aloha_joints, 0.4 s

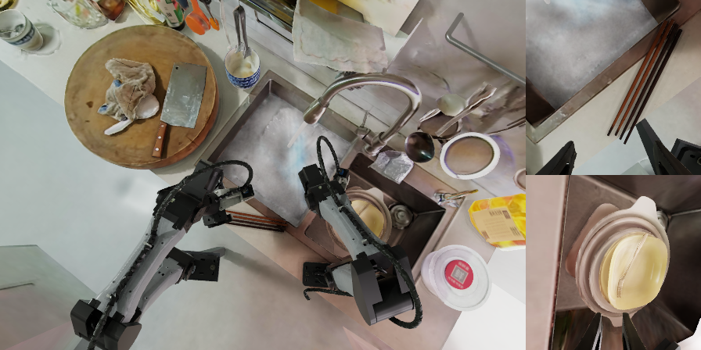R joints 22 87 42 -55 27 42, 201 -231 39, 3 -48 -88, -30 -84 45, 20. L joints -23 65 51 -62 14 45, 184 106 131, 12 -31 -94, -94 -34 -1, 70. Camera 101 -3 952, 20 1 -98, 7 -100 0
[-0.410, 1.142, 0.883, -1.075, 0.239, 0.784, 0.75, 0.393, 1.522, 0.738, -0.957, 0.478, 0.734, 0.22]

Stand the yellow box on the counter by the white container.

[-0.607, 1.271, 0.784, -0.880, 0.281, 0.932, 0.75, 0.348, 1.608, 0.584, -0.679, 0.537, 0.748, 0.22]
